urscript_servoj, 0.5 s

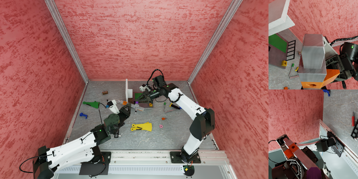R joints 29 102 93 -47 -65 43, 285 23 286, -22 91 -35, -1 -36 -93, 18. L joints -57 50 34 10 -29 -70, 245 81 289, 88 -46 -10, -10 -40 91, 16. Camera -126 56 892, 64 -1 -77, 0 -100 1
servoj([0.5010, 1.7745, 1.6248, -0.8155, -1.1355, 0.7488]) # right
rq_move(208) # right
servoj([-0.9874, 0.8710, 0.5866, 0.1693, -0.5071, -1.2148]) # left
rq_move(212) # left

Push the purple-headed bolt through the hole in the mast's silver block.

servoj([0.5213, 1.7593, 1.6015, -0.8169, -1.1498, 0.7621]) # right
rq_move(255) # right
rq_move(255) # left
